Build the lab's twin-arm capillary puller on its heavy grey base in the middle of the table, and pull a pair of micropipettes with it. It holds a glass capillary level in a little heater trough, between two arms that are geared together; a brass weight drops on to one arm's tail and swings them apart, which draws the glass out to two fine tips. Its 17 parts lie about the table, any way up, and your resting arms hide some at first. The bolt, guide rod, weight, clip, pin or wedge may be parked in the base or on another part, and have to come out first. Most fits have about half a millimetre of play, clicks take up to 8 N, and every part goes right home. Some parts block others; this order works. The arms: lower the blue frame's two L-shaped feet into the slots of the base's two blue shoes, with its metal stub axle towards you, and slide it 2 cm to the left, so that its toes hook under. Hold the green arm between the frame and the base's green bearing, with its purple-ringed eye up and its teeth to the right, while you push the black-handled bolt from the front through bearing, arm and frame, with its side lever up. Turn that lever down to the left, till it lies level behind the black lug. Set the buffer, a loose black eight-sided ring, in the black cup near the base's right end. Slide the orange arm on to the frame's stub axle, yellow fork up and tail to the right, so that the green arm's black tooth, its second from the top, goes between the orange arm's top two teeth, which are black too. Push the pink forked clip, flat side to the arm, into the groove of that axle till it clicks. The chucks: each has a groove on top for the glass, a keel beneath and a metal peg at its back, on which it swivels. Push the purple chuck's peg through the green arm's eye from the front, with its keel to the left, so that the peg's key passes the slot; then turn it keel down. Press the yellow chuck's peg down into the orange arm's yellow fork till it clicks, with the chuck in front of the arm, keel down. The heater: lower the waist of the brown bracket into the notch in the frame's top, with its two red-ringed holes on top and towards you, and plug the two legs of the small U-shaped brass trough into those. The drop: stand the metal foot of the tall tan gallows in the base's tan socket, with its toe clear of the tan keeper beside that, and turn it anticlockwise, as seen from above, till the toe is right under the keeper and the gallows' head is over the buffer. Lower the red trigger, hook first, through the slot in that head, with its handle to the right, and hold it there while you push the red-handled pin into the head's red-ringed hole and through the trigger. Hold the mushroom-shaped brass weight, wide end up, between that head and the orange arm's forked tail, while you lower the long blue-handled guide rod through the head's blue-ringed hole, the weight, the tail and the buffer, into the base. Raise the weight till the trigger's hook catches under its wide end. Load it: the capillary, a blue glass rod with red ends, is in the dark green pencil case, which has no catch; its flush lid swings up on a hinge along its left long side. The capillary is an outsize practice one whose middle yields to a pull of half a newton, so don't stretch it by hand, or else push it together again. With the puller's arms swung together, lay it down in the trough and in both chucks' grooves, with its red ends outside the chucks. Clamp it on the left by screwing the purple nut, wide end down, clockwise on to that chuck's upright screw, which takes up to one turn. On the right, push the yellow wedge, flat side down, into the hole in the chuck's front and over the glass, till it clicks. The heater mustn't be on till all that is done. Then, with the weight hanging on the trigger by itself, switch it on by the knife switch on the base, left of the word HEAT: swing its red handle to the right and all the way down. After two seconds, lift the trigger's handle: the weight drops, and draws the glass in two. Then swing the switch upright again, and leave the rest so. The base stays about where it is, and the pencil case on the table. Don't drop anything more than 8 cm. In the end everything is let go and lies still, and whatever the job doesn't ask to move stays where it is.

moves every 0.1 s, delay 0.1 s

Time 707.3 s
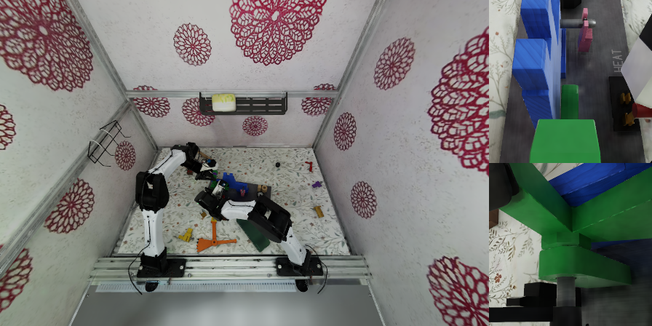C550 R451703364471558576580558486016 L460690379575565487483501402014

R509494514503505501490
R509494514504505500490
R509494514504505500490
R509494514503505500490
R509494514503505501490
R509494514503505500490
R509494514504505500490
R509493514504505500490
R509494514504505500490
R509494514503505501490
R507495511503504500490
R505496508502503500490
R504497507502502500490
R502498504501501500490
R501499502
R499500500500500500490
R499500499
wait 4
R500500502
R501500505
R502500507
R502500510
R502500512
R503500514500499500490
R500500500500500500490
hold
hold
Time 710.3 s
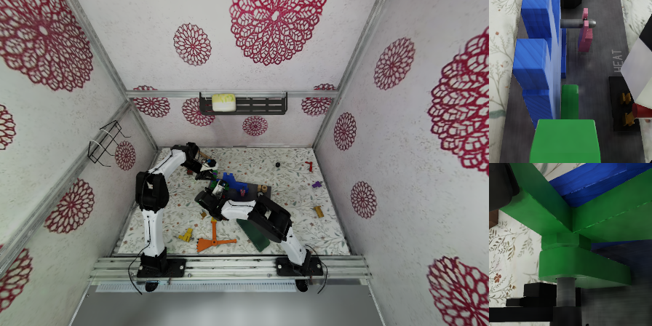C550 R451703364471558576580558486016 L460690379575565487483501401014

hold
hold
R500500500
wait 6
R502499503501501500490
R503498506502502500490
R505497508502503500490
R506496511503503500490
R508495513504504501490
R509493516505505501490
R510495515504506500490
R511496515504506500490
R511498514504506500490
R511500513503506499490
R508500512503505500490
R505499512502504500490
R503495512502504501490
R500490513502503503490
R501485515504502504490
R501480517505502504490
R505480518506503504490
R509481518507504503490
R513486518507505501490
R516491517507506500490
R516497515506507498490
R517502512504508497490
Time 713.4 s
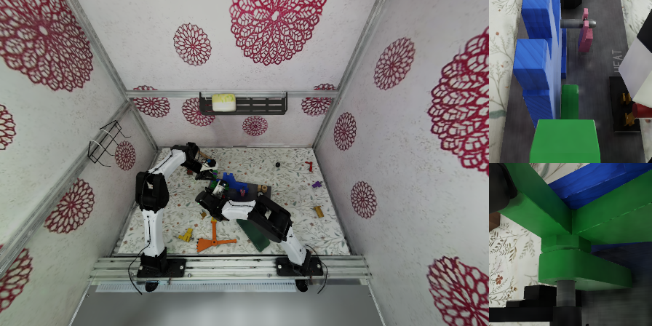C550 R451703365471557577580559487016 L460690379575564487483501401014

R514505510502507496490
R511507508500507496490
R507504508500505497490
R503502508499504499490
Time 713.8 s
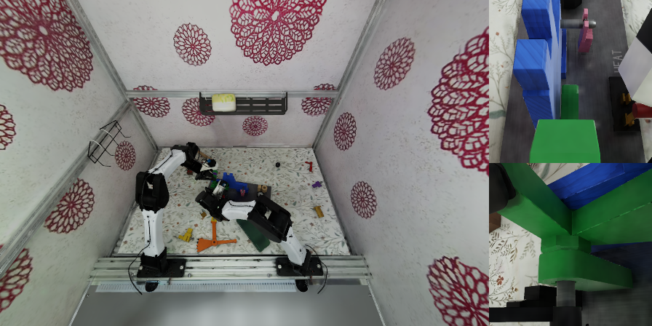C550 R451703365471556577579560486016 L460690379575564487483501401014

R501496509500503500490
R498489511501502502490
R501487513503502502490
R504484515505502502490
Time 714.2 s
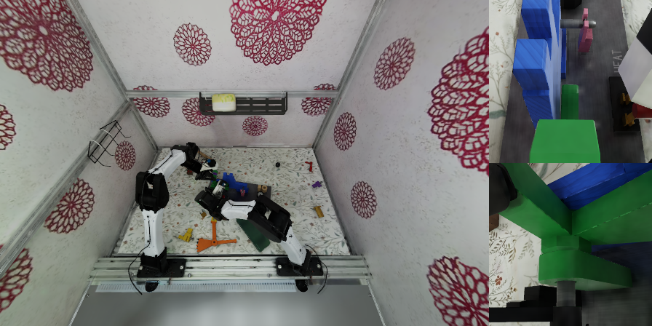C550 R451703365472557577580559486016 L460690379575564487483501401014

R506486515505503502490
R508488515505504501490
R509489515505504501490
R509492514505504501490
R508494513504504500490
R509494513504505500490
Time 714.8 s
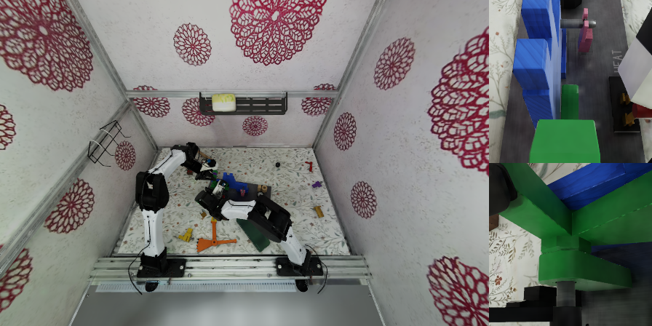C550 R451703365471557577580559486016 L460690379575564487483501401014

R508494513504504500490
R509494513504504500490
R509494513504504500490
R509494513504504500490
R509494513504505500490
R509494513504504500490
R509494513504504500490
R508494513504504500490
R508494512504504500490
R506496510503503500490
R505497508502503500490 L500499500
R503497506502502500490
R502498504501501500490
R500499502
R499501500500500500490
R499500500
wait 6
L500499499500500500514
L500499499500500500511
L500500500500500500509
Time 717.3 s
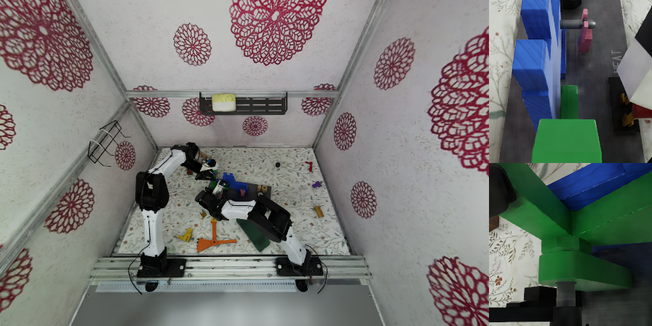C550 R451703365471557577580559486016 L461688377577562486483499401025

L497507504502500503500
L496515506501500504500
L496517506501500505500
L496517506501500505500
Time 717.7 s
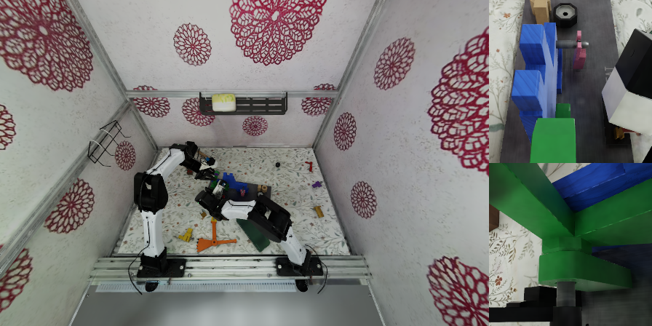C550 R451703365471557577580559486016 L461685377579560486483500401025

L496518506501500505500
L495519506501500506500
L495519506501500506500
L495519506501500506500
L495519506501500506500
L495519506501500506500
L495519506501500506500
L495518506501500506500
L496517506501500505500
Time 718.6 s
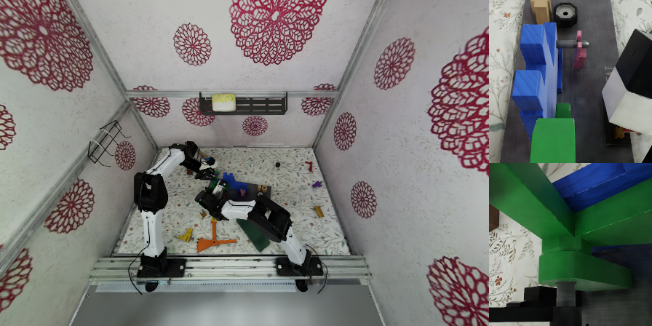C550 R451703365471557577580559486016 L461685377578562487483501401025

L497515505501500503500
L498514505
L499513504
L499513503
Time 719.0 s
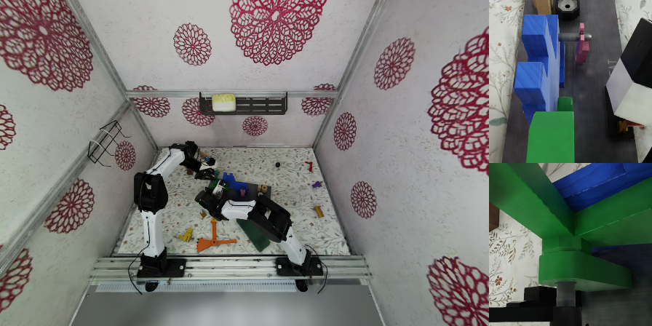C550 R451703365471557577580559486016 L461686378577563488483502401025

L499513502
L499513502
L499513502
L498513502
L498513502
L499513502
L499513502
L499513502
L498513502
L498513502
L499513502
R497504498499498500490 L499513502
R496508495497497499490 L499513502
R495512494496496499490 L499513502
R494515492495495499490 L499513502
R496514497496496499490 L499513502
R498513500497497499490 L498513502
R498513501497497499490 L498513502
R498513502497497499490 L499513501
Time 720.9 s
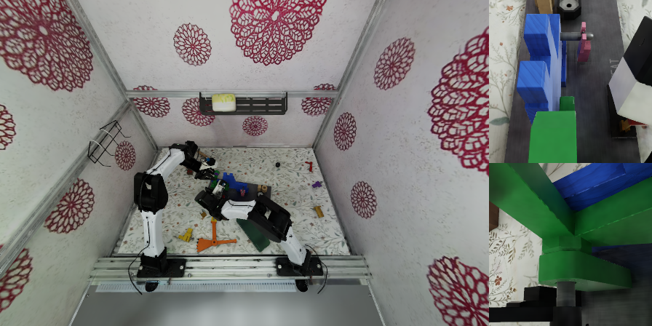C550 R451703365472557577580559486016 L461686378577563488483502402025

R498513503497497499490 L499512501
R498512504497497499490 L499512501
R499513505497497500490 L499512500
R499513506496497500490 L499512500
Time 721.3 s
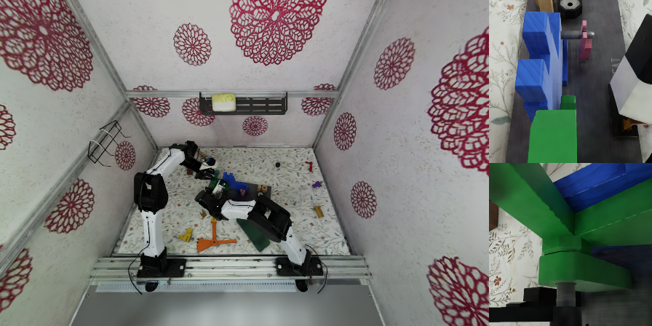C550 R451703365472558577580558486016 L461686378577563488483503402025

R499513507497497500490 L499511500
R499512508497497500490 L499511500
R499512510497497501490 L499511500
R500511511497498501490 L499511500
R501510513498499501490 L499511500
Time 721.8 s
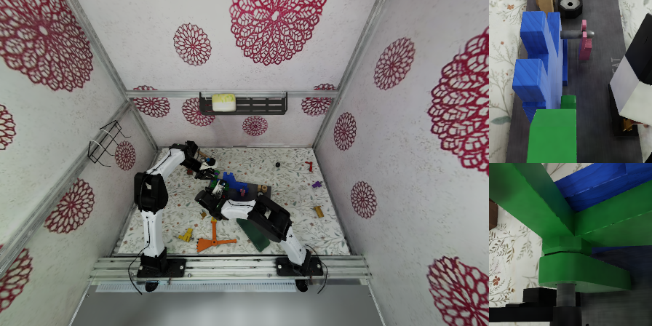C550 R451703365472558577581557486016 L461686378577563488483503402025

R501510513 L499510500
R501510513497499501490 L499507500
R501510512497499502490 L500504500
R501510512498499502490
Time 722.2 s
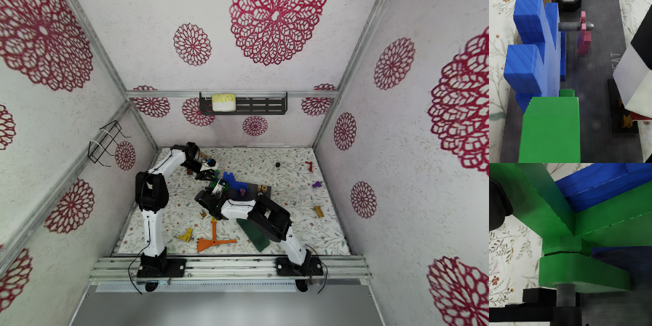C550 R451703365472558577581557486016 L460689378576564487483501401025

R501510512498499502490
R501511513498499502490
R501511512498499502490
R501510512498499502490
R501510512498499502490
R501510512498499502490
R499510505499499501490
R497509499501498499490
R497509498
R496510496502497499490
R495512494503496499490
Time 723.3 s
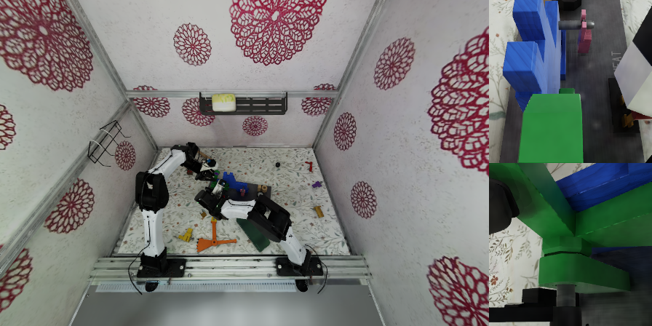C550 R451703365472558577582556487016 L460690379576564487483501401025

R496511496503497499490
R496510497502498499490
R498510500
R499509502501498499490
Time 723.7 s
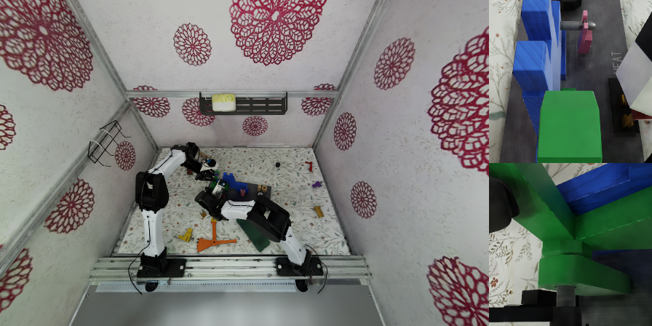C550 R451704365473556578582556488016 L460690379576564487483501401025

R499509502
R499509503
R499509504
R499509505
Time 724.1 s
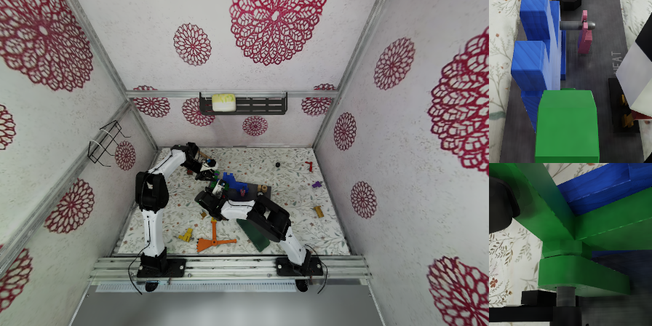C550 R451704365473556578582556488016 L460690379576564487483501401025

R499509506
R499509507
R500509508
R500509508
R501508509501499500490
R501508509
R501508509
R501508509
R501508509
R501508508
R501508508
R501508508
R500508508
R501506505500500500490
R501504503499500500490
R502504503
R502504503498501500490
R502504504
R502504506
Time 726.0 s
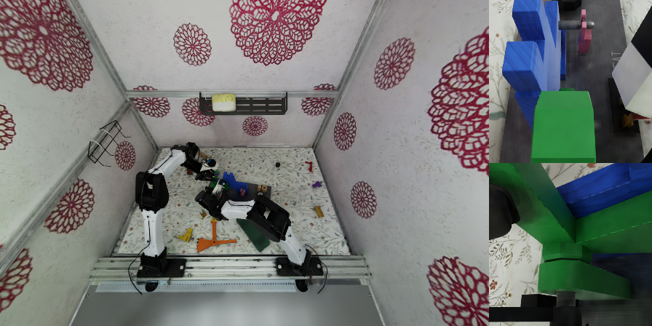C550 R452704366473556578582556488016 L460690379576564487483501401025

R502504507
R502504508
R502504508
R502504507
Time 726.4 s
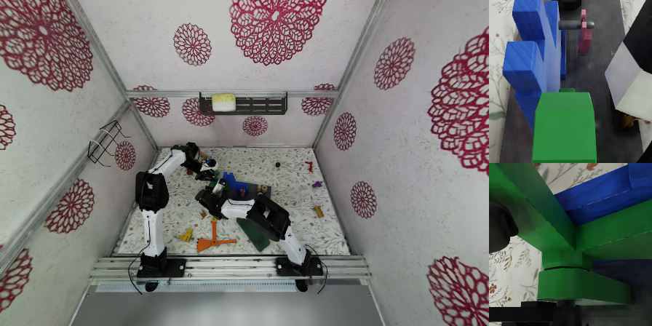C550 R452704367473556578582556488016 L460690379576564487483501401025

R502504505
R502504505
R502504505
R502504505
R502504505
R502504504
R502504504
R502504503
R502504503
R501504503
R501506500498499495490 L490492501
R500508496497498491490 L481484503
R500508496497498487490 L475477503499499501500
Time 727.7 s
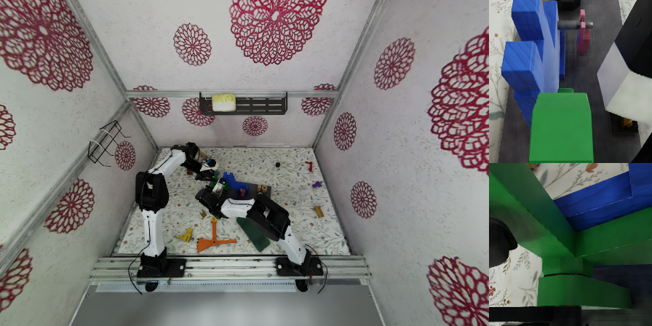C550 R452704368474557578583555487016 L460689378576564487482501402025

R500507496497498484490 L469474504
R499507496497499482490 L470480496497493502500
R499507497497499481490 L473485489495488503500
R499507497496498481490 L473483484494481503500
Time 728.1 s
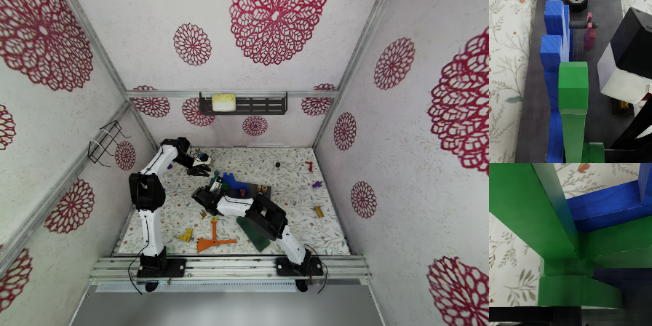C550 R452704368483562576590542486016 L452681380576564491487501401025

R499506497496498481490 L472471486498477504500
R499506497496498482490 L470465491501473505500
R499506497497498482490 L469468494501472505500
R499506497497498483490 L469475495500471505500
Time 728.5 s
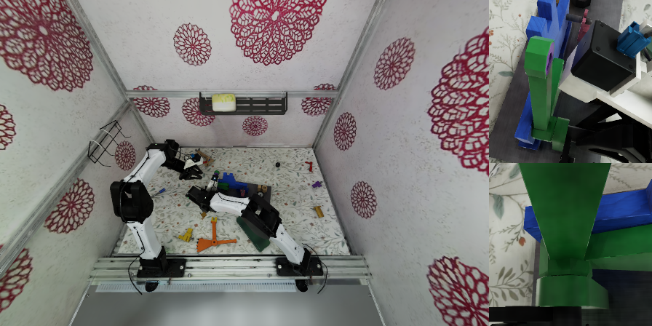C550 R452704368496568574596522485016 L442672371575566506511496401025

R498506497497498483490 L468480495498471505500
R498506497497498485490 L468482495498470505500
R498506497498498486490 L467482495498470505500
R502508496498497488490 L467482494498470505500
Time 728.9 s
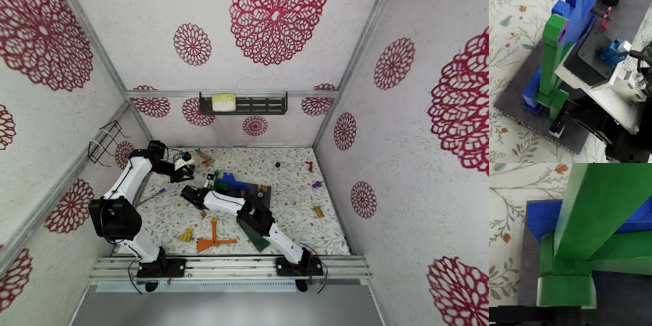C550 R452704368506569572598508484016 L435667367569569520534493406025

R506510495497496488490 L466483494498470506500
R505510495498497491490 L465485494498470506500
R504510495498498492490 L465487493498470506500
R504510495498498493490 L464488493498469505500
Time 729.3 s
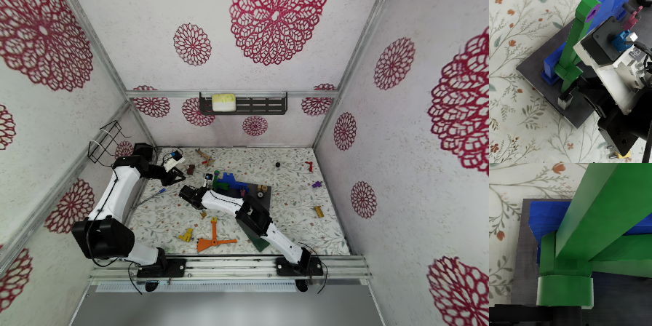C550 R452704368509569572599502486016 L426662362559573536558493419025

R504510495498498493490 L463489492498469505500
R501504497500499498490 L463490492498469506500
R497498499502501502490 L462491492498469506500
R497499499 L462493491498469506500
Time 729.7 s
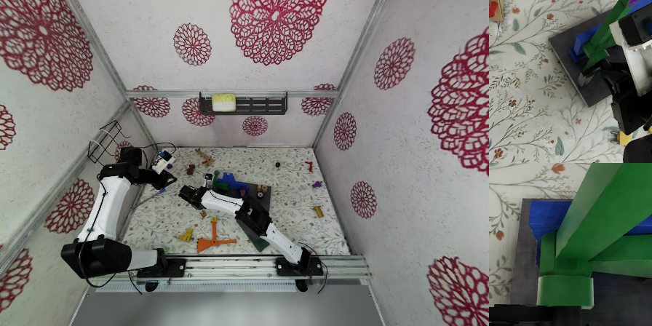C550 R452704368509569572599501486016 L417658357544576548578493438025

R497499499 L461495489498469506500
R497499499 L463496489498470505500
R497499499 L465497490498472505500
R497499499 L470498493498476505500
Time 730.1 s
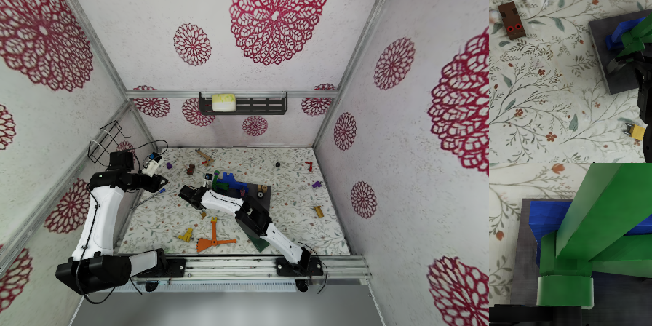C550 R452704368509569572599502485016 L409656352528579555592495461025

R497499499 L473499495499479504500
R497499499 L476499496499482504500
R498499499 L478498497500484504500
R497499499 L480497498501486504500
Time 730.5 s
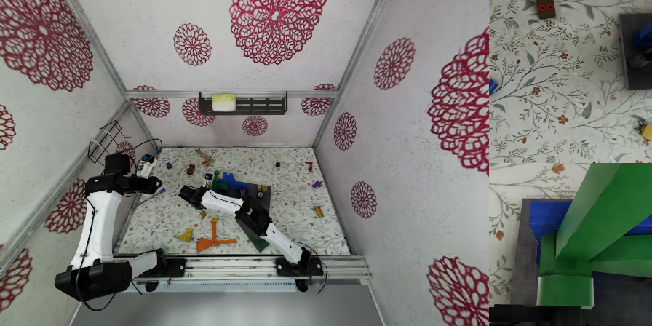C550 R452704368509569572599502485016 L403657349517581556597496477025

R497499499 L482497499501488504500
R497499499 L482497498501489504500
R497499499 L482497499501489504500
R497499499 L483496499502489504500
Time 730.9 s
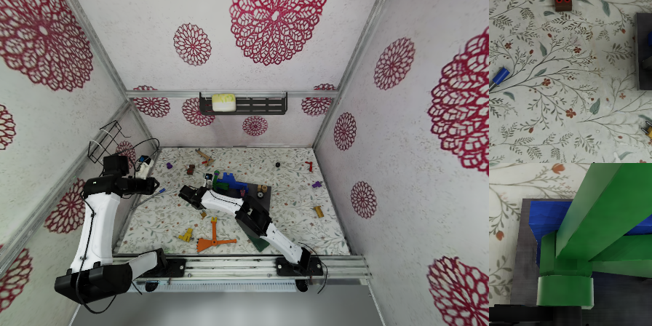C550 R452704368509569572599502485016 L400657347511582556599497486025

R498499499 L486496500502491504500
R497499499 L488496502502493504500
R497499499 L490496503502495503500
R497499499 L491496503502496503500
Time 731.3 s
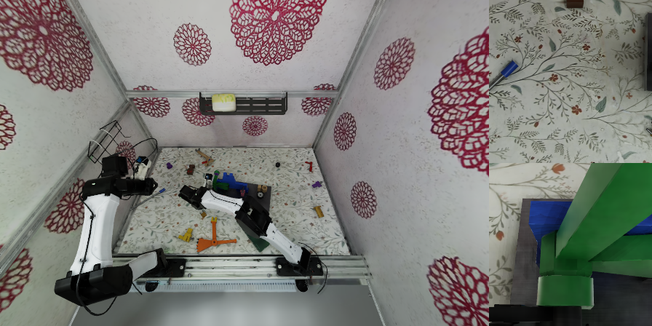C550 R452704368509569572599502485016 L399657346507582556600498490025

R497499499 L491496504503496503500
R498499499 L491496504503496503500
R497499499 L491496504503496503500
R497499499 L491495504503496503500
R497499499 L491495504503496503500
R497499499 L491495504503496503500
R497499499 L491495504503496503500
R498499499 L491495504503496503500
R497499499 L492495504503497503500
R497499499 L494495505503498502500
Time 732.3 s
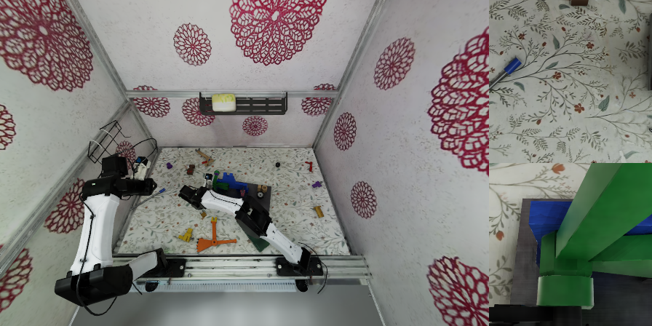C550 R452704368509569572599502485016 L398657346506583556600498493025

R497499499 L496496504503499502500
R497499499 L498496504
R497499499 L498497503
R497499499 L499497503
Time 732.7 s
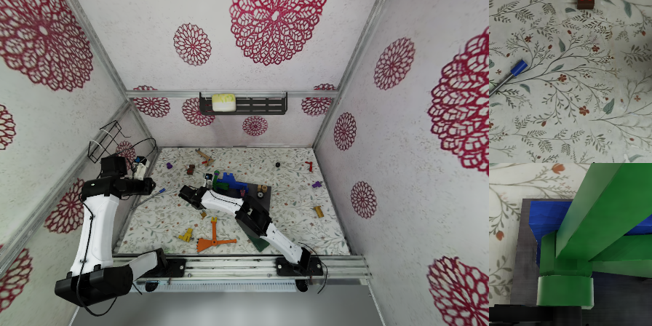C550 R452704368509569572599502485016 L397657346504582557600500494025

R497499499 L499498503
R497499499 L499498503
R497499499 L499498503
R498499499 L499498503
R497499499 L499498503
R497499499 L499498503
R498499499 L499498502
R497499499 L500499502
R497499499
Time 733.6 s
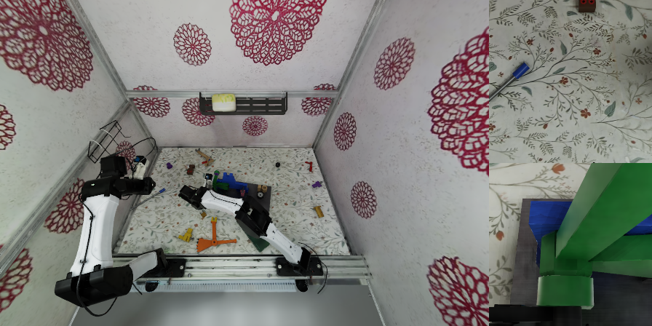C550 R452704368509569572599502485016 L397656347503581558600500494025

R497499499
R497499499
R498499499
R498499499501500501490
R499499500
R500500500500500500490
R501500500
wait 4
R500500500500500500514
R500500500500500500511
R500500500500500500509
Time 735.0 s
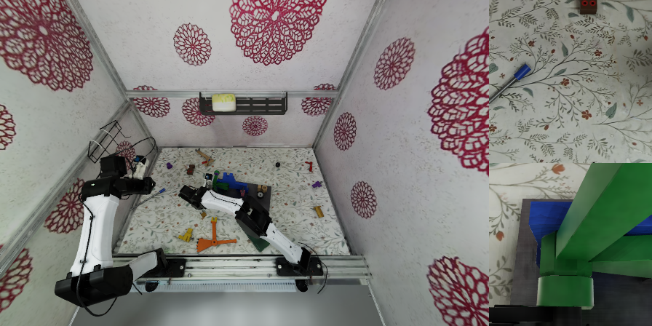C550 R452704369510568572599501485022 L396656347503581558600501494025

R497503495
R497503495
R497503495
R497503495
R497503495
R497503495
R497503495
R497503495
R497503495
R497503495
R497503495
R497503495
R497503496
R497503496
R497503496
R498503496
R498503496
R498503496
R498503496
R498503496
R498503496
R498503496
R498503496
R498503496
R498502496
R498502497
R498502497
R498502497
R497495488
R495488480
R496480473
R498472469
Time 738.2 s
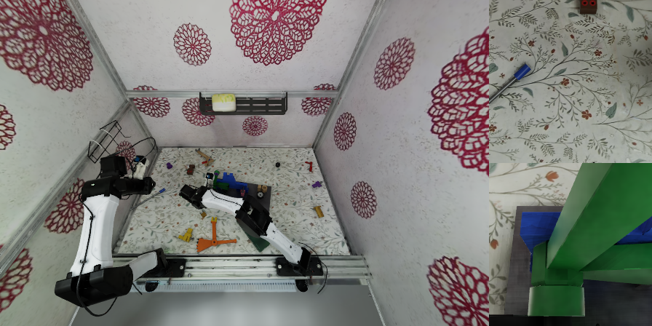C550 R453704368511568572599501483027 L396656347503581558600501494025

R512466471
R526462477501500501500
R529469485
R531478489502501501517
